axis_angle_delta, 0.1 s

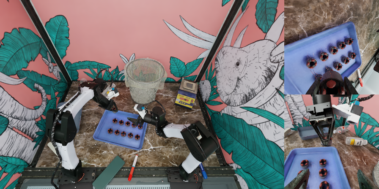R 319 6 166, 42 89 -17, 91 -42 6, 80. L 351 123 154, -4 -55 -84, -50 -71 49, 35. Camera -125 -23 900, 63 -4 -77, -1 -100 4

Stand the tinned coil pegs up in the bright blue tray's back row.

right gripper: 8.0
left position: -0.1 3.3 -4.0; rotation: 0.66 -0.49 -0.57 15.2; gripper: 2.2
